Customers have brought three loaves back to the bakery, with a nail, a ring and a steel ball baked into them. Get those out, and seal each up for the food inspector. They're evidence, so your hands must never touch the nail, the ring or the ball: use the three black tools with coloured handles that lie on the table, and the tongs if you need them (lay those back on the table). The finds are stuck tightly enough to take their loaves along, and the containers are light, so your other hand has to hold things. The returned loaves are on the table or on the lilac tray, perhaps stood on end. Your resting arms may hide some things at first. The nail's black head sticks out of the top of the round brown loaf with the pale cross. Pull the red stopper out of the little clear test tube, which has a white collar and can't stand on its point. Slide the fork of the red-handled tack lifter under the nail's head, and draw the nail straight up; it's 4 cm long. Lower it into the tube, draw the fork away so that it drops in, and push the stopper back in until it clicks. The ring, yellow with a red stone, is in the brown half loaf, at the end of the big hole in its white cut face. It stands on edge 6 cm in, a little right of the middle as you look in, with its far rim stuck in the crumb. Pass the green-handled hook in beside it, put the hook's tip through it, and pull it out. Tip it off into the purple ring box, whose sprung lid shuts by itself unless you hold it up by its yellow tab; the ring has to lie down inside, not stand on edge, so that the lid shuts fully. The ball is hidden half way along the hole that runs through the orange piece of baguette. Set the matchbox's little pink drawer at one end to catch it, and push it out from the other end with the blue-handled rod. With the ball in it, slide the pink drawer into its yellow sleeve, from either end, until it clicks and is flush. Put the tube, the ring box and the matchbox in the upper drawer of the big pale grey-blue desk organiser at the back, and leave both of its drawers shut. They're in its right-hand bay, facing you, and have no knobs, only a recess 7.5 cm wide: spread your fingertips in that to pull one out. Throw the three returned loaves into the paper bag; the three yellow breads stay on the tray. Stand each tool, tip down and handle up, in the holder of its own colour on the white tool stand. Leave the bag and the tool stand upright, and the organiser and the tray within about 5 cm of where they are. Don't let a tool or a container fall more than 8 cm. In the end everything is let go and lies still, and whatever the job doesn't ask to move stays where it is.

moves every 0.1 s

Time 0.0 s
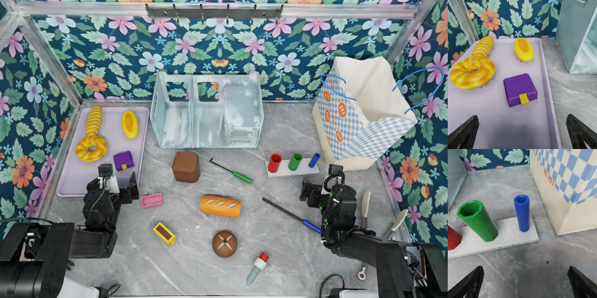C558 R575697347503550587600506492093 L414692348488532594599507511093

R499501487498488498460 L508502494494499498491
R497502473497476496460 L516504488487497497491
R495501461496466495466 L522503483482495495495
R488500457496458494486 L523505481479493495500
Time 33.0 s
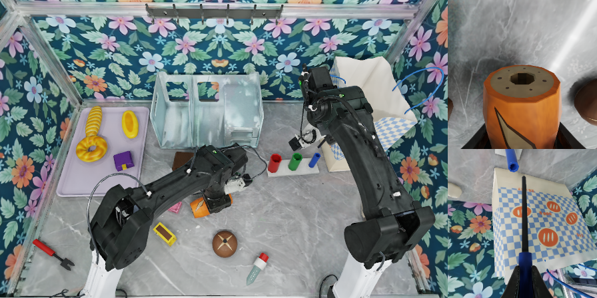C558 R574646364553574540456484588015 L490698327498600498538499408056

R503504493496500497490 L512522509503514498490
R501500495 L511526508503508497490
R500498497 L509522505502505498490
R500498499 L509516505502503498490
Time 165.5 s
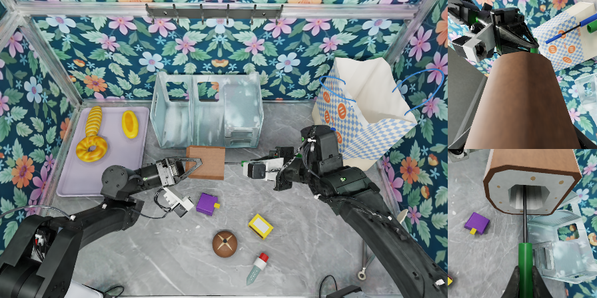C558 R516650336427555541502442581015 L484644334595482525502585553073

R502498506511503498490 L497517503511499501490
R502498505508503498490 L496515503508499501490
R502497504505502498490 L496512502504498501490
R501495505504502499490 L496510502
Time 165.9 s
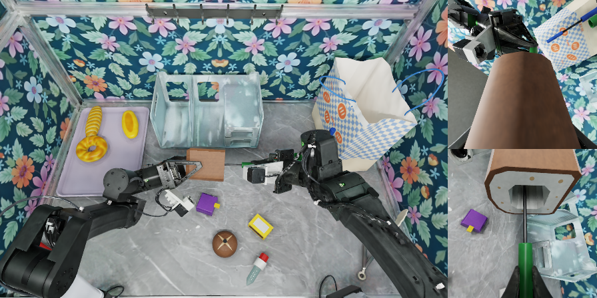C558 R516651336428554543501439579015 L484645334595480523502580560073

R501496504504502499490 L497510503
R501496504504502499490 L497510503
R501496504504502499490 L497510503
R502495504504502499490 L497511503498498501490
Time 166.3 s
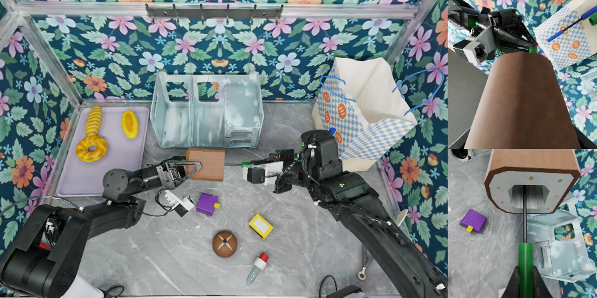C558 R516651336428554544501438579015 L483646334595480523502579562073

R502494504505502499490 L497510503497499501490
R502493502507502499490 L498508503497499501490
R502492500508502499490 L499505502
R502491498507501499490 L500503501
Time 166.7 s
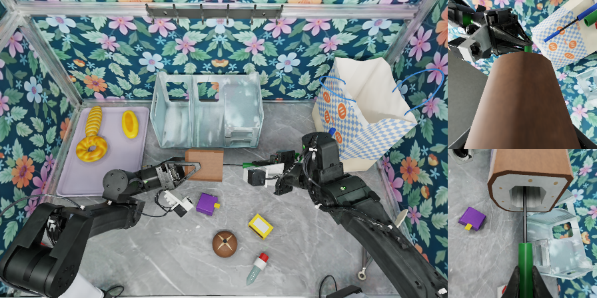C558 R517651335429553546501436577015 L483647334595481524500579561073

R502490498507501500490 L501502501
R504493499505500500490 L501502501
R507496500503500500490 L501502501
R509496502 L500502501
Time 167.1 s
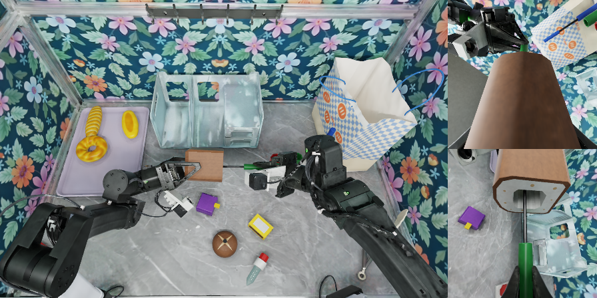C558 R518650334429552547501433575015 L483648334595481525500579561073

R510496501
R511497500
R511497498
R511498498
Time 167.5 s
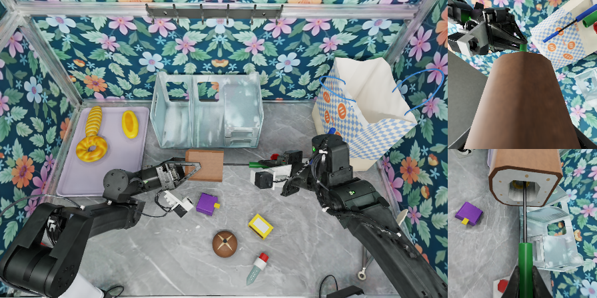C558 R521649335429551548501432574015 L483648334595481525500580560073

R510499498
R507499498
R507499498500499500490
R508499498
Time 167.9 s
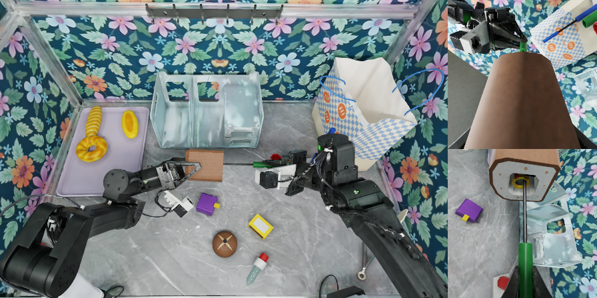C558 R523649335429551548501432573015 L483648334595481525500580560073

R508498498
R505498498
R502498497
R501498498
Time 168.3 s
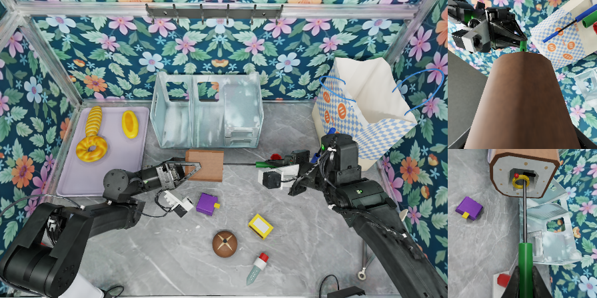C558 R525649335429551549501432573015 L483648334595481525500580560073

R501498498
R501498498
R501498499
R501498499
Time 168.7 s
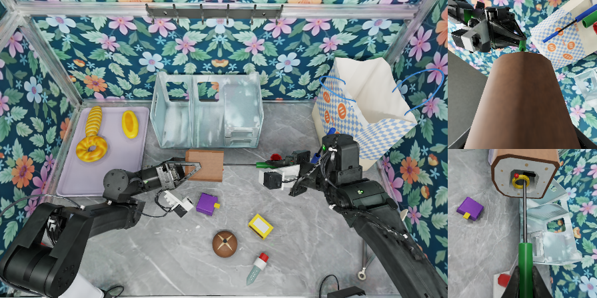C558 R525649335429551548501432574015 L483648334595481525500580560073

hold
hold
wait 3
R503499499
R505500498
